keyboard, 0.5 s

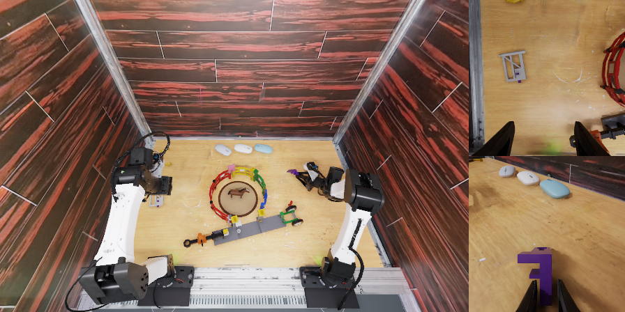R 348 894 575, -67 37 64, 69 0 72, 23. L -279 677 379, 0 93 38, 100 0 -1, 59. Camera 911, 0 78 62, 100 0 0

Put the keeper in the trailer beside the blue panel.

R> x8
